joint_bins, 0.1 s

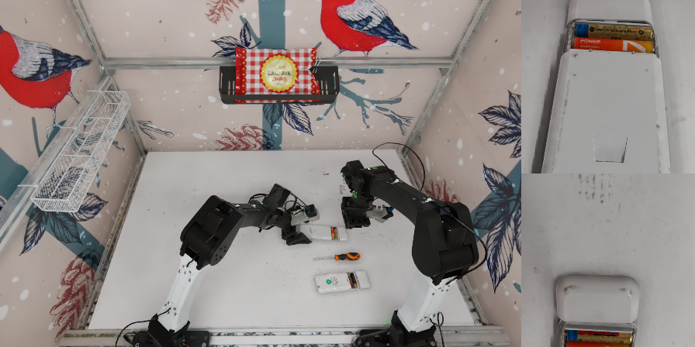R joints 13 107 80 -63 -1 103, 332 -225 73, -1 3 -100, -100 -1 1, 16. L joints -37 131 81 -3 43 39, 342 -96 14, -5 -80 -59, -100 4 3, 79. Camera -126 70 885, 64 -1 -77, -1 -100 0

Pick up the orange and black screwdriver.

127 128 129 127 126 119 43 129 125 127 125 129 129 219
